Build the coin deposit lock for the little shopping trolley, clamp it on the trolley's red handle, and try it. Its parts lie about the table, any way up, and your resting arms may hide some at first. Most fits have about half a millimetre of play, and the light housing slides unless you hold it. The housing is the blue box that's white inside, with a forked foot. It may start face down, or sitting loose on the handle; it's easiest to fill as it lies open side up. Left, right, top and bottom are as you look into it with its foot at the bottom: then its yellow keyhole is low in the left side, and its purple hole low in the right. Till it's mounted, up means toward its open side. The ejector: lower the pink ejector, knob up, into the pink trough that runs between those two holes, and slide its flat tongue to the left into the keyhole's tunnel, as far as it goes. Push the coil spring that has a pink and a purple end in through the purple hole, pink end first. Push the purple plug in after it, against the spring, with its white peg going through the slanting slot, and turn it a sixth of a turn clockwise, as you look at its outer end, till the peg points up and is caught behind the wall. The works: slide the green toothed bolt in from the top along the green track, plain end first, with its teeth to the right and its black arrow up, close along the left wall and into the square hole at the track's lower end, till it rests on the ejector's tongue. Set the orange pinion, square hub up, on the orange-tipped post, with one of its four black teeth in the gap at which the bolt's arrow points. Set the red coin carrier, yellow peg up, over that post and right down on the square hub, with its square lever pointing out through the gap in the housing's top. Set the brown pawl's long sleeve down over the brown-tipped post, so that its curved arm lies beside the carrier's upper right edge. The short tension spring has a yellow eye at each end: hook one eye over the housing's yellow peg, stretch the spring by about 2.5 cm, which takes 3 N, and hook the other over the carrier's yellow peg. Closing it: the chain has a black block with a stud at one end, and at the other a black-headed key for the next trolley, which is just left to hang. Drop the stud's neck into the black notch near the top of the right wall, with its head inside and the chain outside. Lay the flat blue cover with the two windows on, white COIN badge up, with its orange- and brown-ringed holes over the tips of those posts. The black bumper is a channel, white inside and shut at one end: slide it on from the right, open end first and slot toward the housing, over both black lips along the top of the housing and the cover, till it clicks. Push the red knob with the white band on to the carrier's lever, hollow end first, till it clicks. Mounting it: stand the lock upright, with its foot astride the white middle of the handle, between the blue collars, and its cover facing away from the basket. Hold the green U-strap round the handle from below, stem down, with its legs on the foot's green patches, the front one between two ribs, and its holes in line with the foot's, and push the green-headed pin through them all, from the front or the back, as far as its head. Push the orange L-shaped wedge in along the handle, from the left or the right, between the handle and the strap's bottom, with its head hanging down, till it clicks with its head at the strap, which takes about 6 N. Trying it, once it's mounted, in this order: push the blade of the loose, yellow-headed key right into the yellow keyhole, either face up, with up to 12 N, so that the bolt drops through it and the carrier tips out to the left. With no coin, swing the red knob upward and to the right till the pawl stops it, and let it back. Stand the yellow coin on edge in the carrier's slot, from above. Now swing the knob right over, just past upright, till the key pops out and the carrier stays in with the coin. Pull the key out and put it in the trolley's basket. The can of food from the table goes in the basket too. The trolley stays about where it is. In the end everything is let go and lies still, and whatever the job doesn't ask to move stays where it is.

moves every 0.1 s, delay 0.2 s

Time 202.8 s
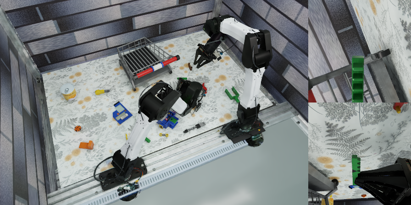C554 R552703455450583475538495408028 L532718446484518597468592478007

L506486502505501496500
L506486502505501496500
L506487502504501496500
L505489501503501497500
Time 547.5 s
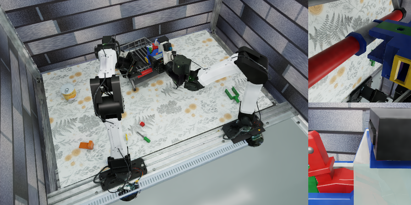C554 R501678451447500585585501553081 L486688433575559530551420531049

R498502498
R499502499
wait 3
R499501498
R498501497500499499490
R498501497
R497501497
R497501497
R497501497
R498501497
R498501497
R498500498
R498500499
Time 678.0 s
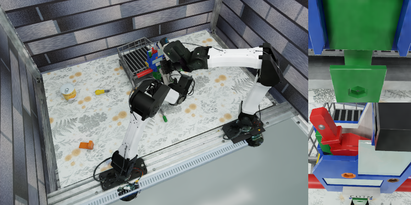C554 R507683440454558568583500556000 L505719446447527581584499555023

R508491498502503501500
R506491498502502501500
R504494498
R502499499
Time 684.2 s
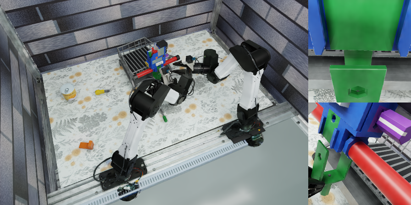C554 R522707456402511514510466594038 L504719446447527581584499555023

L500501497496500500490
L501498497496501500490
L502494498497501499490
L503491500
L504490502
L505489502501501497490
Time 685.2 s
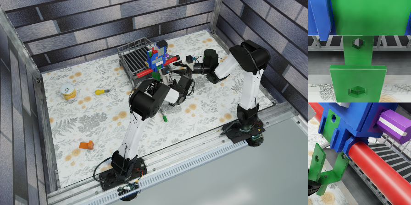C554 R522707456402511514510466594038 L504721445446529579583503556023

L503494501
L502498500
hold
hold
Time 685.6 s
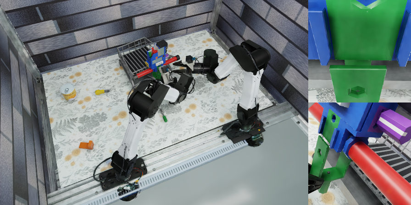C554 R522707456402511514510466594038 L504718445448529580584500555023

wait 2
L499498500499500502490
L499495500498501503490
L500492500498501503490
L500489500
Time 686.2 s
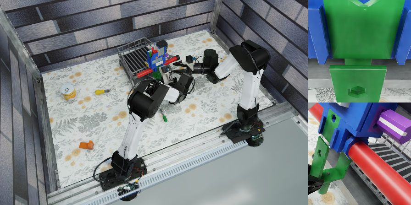C554 R522707456402511514510466594038 L505718445448530580584501554023

L501489500
L500488501
L500488501
L500488501
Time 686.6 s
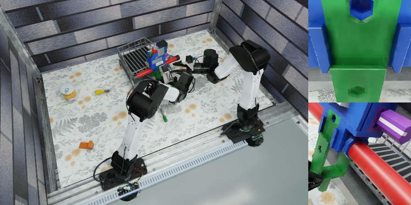C554 R522707456402511514510466594038 L505717445448531580584502554023

L500486501502499500490
L499486501
L498489500
L499488500
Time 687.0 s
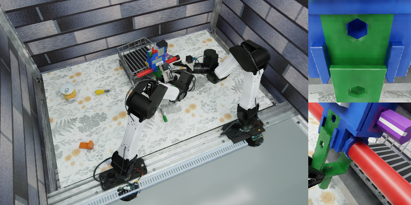C554 R522707456402511514510466594038 L505714445449531580585502553023

L499487501502499500490
L499486501
L499487501503499499490
L500489501
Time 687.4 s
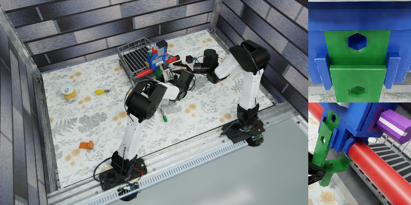C554 R522707456402511514510466594038 L505713445449531580585502553023

L500491501
L500491501
L499491501
L499492501
L499494501
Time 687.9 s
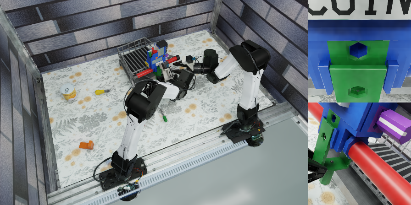C554 R522707456402511514510466594038 L505712445449530580585501553023

L499497500
hold
hold
hold
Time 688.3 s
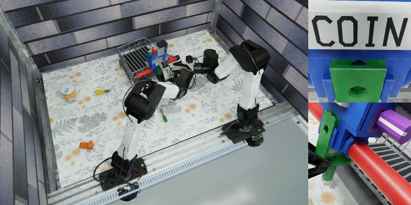C554 R522707456402511514510466594038 L505710446449530581584500554023

L499500500
L499499500
L498497500
L499495500
L499494500
L499492500
L500492500
L501493500
L501496499
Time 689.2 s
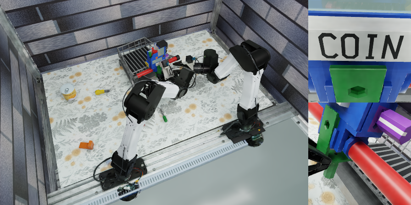C554 R522707456402511514510466594038 L505708446448529581584498554023

hold
hold
hold
hold
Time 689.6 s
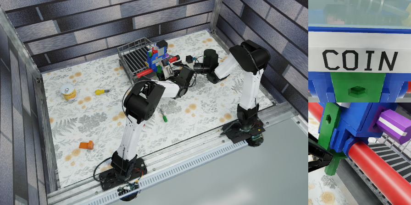C554 R522707456402511514510467594038 L505707446448528580584499555023

hold
hold
hold
hold
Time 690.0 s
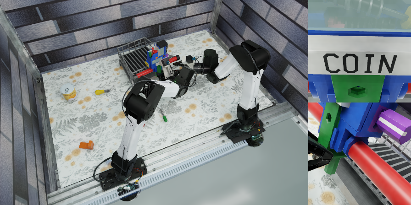C554 R522707456402511514510467594038 L505707446448529580584500555023

R514502499505498499500
R529504498509497498500
R539506495512496497500
R538507488518492497500
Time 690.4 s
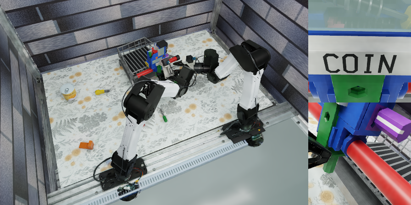C554 R526708458402511516511465593038 L505707446448529580584500554023

R531503483524488498500
R523502482529486498500
R518504481530485498500
R511506481531485498500
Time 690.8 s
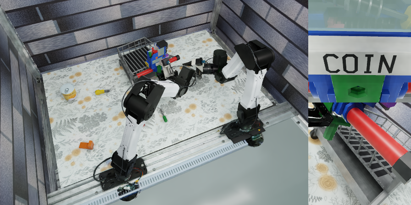C554 R538711458402512515507450586038 L505707446448529580584500554023

R507510481530486498500
R502513482529486498500
R500514483528487498500
R495513485529487499500
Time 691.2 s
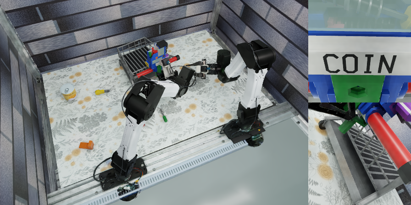C554 R540712456401511508497427568038 L505707446448529580584500554023

R492512487529488500500
R485511489529488501500
R481508489531488501500
R472506489532487502500
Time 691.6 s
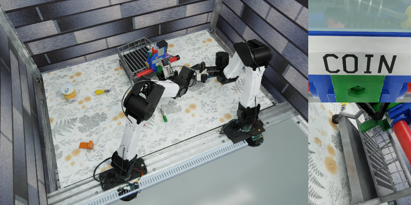C554 R539717455401513503490413548038 L505707446448529580584500554023

R467505490532488503500
R461506492528490503500
R458505494525493503500
R461502496521495503500
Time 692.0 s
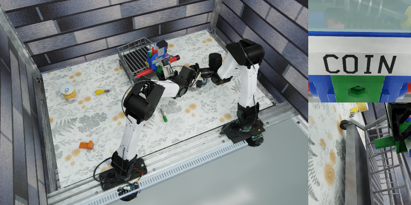C554 R529720452401512493487403522038 L505707446448529580584500554023

R466501498516498502500
R472502499511500502500
R477502499507501501500
R482502499505501501500
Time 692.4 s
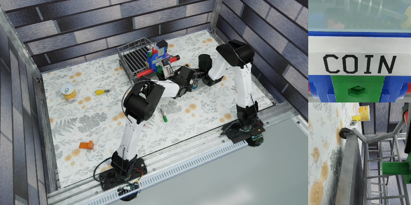C554 R518721451401511490488401506038 L505707446448529580584500554023

R485501498504500501500
R487501498503500501500
R488502497
R488501496
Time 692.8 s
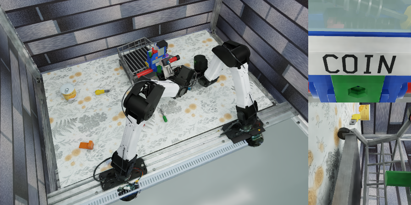C554 R513722451401511491489401503038 L505707446448529580584500554023

R489501496
R489501497
R491501497
R494501497
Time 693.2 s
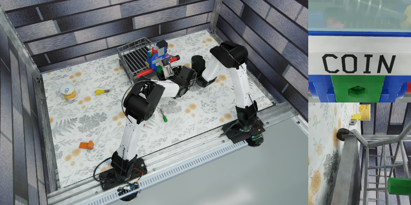C554 R510722451401511491489401502038 L505707446448529580584500554023

R496500496
R497501496
R497500496
R497500496
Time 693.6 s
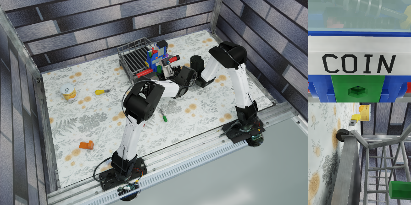C554 R509722451401511491489401502038 L505707446448529580584500554023

R498500496
R499500498
hold
hold
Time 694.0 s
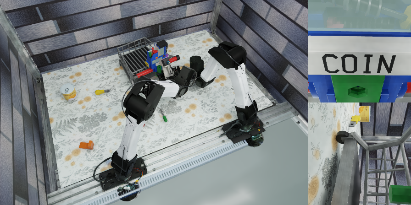C554 R508722450401511490489401502038 L505707446448529580584500554023

hold
R495502499
R490502500499501499500
R490501500
R490500501
R492501502
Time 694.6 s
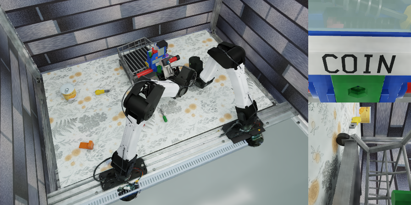C554 R506723449401511490489401501038 L505707446448529580584500554023

R491502502
R492502501
R494500501499500499500
R495497501
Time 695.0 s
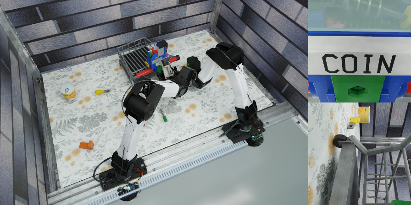C554 R503722449401510490489401501038 L505707446448529580584500554023

R497498501
R497498501
R498498501
R499498502
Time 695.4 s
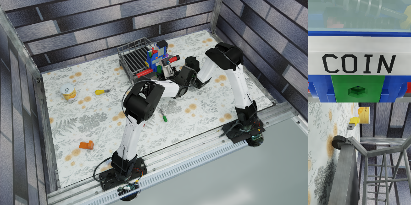C554 R502722449401511490489401501038 L505707446448529580584500554023

R499497502
R499497502
R500497501
R500497501
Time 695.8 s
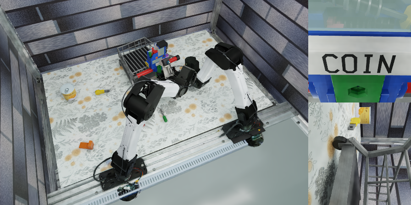C554 R502723449401511490488401502038 L505707446448529580584500554023

R500496500
R500496501
R500495501
R500495500
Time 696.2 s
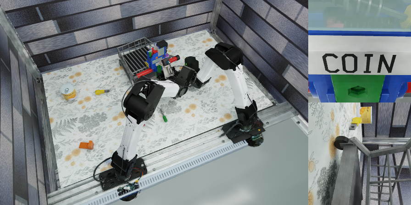C554 R502723449401512490488401503038 L505707446448529580584500554023

R500495500
R500496500
R500498500
hold
hold
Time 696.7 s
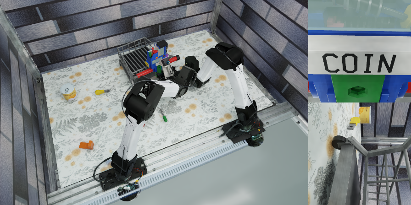C554 R502722449401512490488401502038 L505707446448529580584500554023

L500500500500500500514
L500500500500500500510
L500500500500500500507
hold
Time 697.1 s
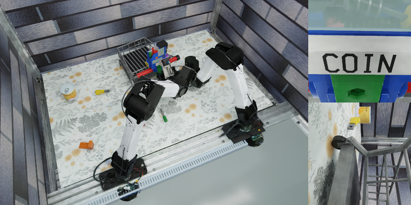C554 R502722449401512490488401502038 L505707446448529580584500554034

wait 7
L505497491
L511494482
L516490471498501499500
L520487462498502499500
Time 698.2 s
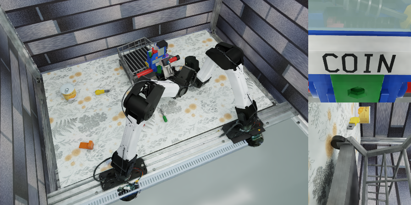C554 R502722450401511490488401502038 L506707445449530581584500554033

L516488461498501499500
L510496458496502498500
L506506456494503498500
L505511453493505498500
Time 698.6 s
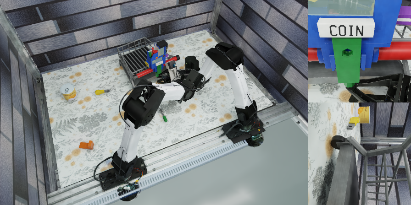C554 R502722450401511490488401502038 L514702434454532583587497549033

L507514453492505497500
L508516454492506496500
L507518454491505496500
L504521454491505497500
